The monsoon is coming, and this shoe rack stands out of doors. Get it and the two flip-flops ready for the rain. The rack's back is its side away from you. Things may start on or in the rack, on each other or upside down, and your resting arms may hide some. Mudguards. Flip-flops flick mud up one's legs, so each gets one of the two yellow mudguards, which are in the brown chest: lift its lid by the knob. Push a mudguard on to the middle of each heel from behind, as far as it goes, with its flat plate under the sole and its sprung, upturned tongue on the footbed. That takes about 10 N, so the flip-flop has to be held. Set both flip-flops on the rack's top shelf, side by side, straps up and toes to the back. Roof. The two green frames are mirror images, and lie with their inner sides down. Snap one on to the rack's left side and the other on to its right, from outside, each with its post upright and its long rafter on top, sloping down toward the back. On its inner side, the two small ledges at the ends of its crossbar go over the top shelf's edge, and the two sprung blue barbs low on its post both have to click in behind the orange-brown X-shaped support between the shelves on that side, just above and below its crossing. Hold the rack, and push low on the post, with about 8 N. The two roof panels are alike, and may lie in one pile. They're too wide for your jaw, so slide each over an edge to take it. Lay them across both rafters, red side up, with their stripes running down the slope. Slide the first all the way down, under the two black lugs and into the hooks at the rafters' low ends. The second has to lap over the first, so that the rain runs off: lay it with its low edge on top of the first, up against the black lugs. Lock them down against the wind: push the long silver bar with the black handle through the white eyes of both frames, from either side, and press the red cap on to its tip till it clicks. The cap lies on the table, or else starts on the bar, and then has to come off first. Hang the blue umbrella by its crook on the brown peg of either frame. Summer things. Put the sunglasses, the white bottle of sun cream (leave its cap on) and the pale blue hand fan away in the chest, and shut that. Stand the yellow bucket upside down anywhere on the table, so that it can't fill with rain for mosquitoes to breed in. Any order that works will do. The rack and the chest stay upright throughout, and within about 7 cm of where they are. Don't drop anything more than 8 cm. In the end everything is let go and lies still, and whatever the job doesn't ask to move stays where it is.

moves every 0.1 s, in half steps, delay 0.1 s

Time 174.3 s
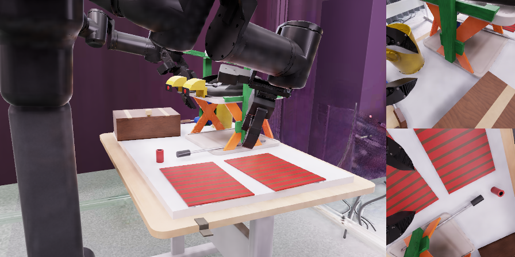C514 R537566464479592534507467594074e498489391 L508563585549582469431558544047e409489584

R489516479487478476500 L496514535526522486500
R488516481486478476500 L496514539526522486500
R489518479484478475500 L491518542528522489500
R488516481486478476500 L493518542529524491500
R490516481487480476500 L494518540527522491500
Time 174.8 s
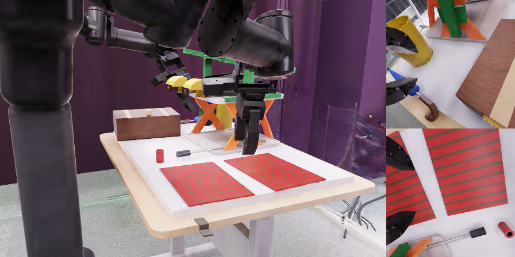C514 R535570458497598518482481597074e496489385 L507568596553582479450550571047e408487585

R491510488492488486500 L497508525515514493500
R490510492493490489500 L494508521512512496500
R496510488490490486500 L497510525515512495500
R491510488491490488500 L496510524515510495500
R495508492493490489500 L496508516512510496500
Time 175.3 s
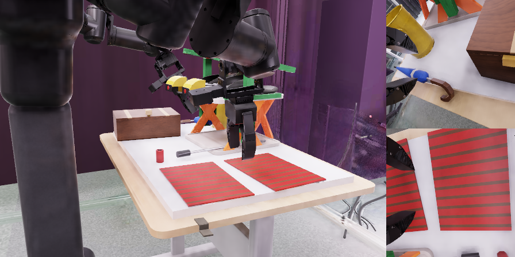C514 R533573455508599511471491595074e495489381 L506571602556582485462542582047e407486585

R498506493496494494500 L495506509507506498500
R497504497498496495500 L497504508504504499500
R500504494496496494500 L498504512507506498500
R496506494496494494500 L498504512508506496500
R498506493494494493500 L498504512507506498500
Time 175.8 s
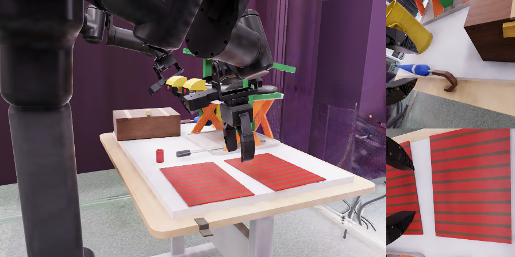C514 R533574454513599509466496594074e494489380 L506572605556581487467537587047e406486586

R496506492494496493500 L496506511507506498500
R499504496498496495500 L499502508505504498500
hold
hold
hold
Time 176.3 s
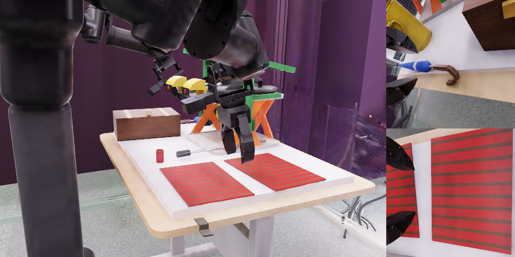C514 R533575453516598507464499593074e493489380 L505573606557581488470534589047e407486585

hold
R498514499 L511518500
R496530499 L523534496496500501500
R494538498 L529540491
R494536498 L529536498498500499500
R496536499 L515520499498500499460
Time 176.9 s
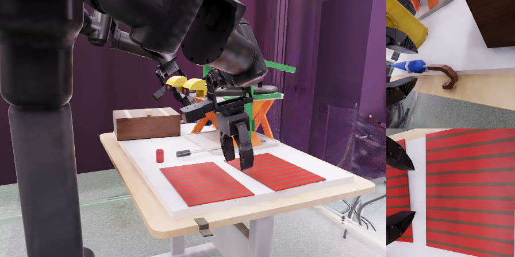C514 R532581452516598507463500593074e493491380 L510581605557581485471536589047e413488582

R497538501 L504506501500500500460
R499528502 L502498505500500500462
R500516500 L505496498498500499473
R500506500 L504496499500500500473
R496504499 L503498499500500500473
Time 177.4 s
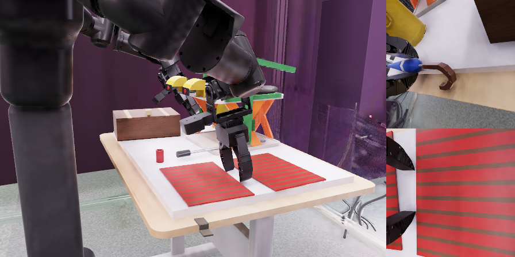C514 R532586452516598507463500593075e492493382 L510582605556581485471536588027e416489581

R492504497 L503498497
R489502496 L503498497
R485502495 L503498499
R481504493 L503498499
R479502492 L503498497
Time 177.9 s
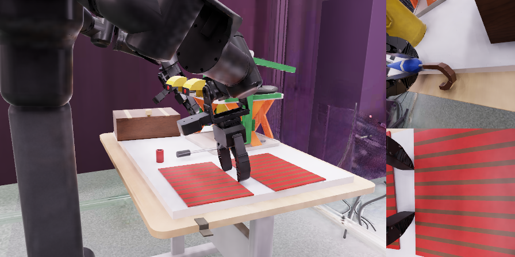C514 R530586452517598507463500593076e491493380 L510582606556581485471536589027e416489581

R476502489 L503498497
R471504487
R466502488
R462502486
R462504486
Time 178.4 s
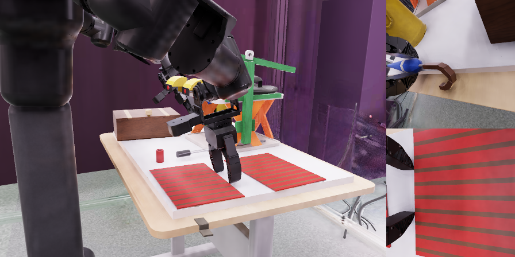C514 R523586449517598507463500593076e489493375 L510582606556581485471536588027e416489581

R462504486
R462502486499498502500
R462502486
R462504486
R466502488498498499500
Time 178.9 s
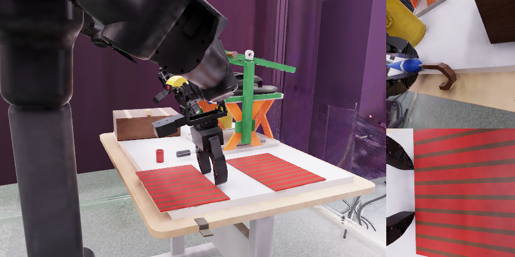C514 R515586446516598507463499593076e485492370 L510582606556581486471536588027e416489581

R470502489
R476502491
R488502493
R489502494
R488502493
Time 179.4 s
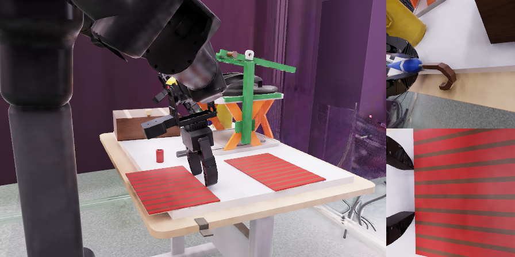C514 R510587444517598507462500592076e483491367 L510582606556581486471536588027e416489581

R486502493
R486502493
R485502495
R489502496
R493502495
